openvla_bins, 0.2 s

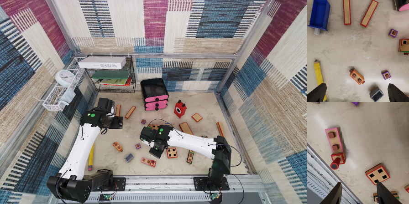R 25 290 773, -5 59 81, 49 -69 53, 54. L -237 127 766, -1 24 97, 100 0 1, 89. Camera 911, 1 -63 -78

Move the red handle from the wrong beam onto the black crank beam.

119 153 128 125 122 112 153 128 128 128 128 128 128 255
